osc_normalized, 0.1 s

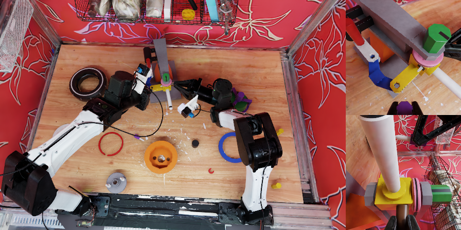R 456 -28 147, 32 95 0, 2 -1 100, 14. L 411 80 174, 65 -40 -64, -50 -87 4, 13. Camera 24 -38 890, 38 2 -93, 5 -100 -1

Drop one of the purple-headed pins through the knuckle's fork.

[0.000, 0.000, 0.000, 0.000, 0.000, 0.000, 0.77, 0.016, -0.007, -0.004, -0.011, -0.027, -0.006, 1.00]
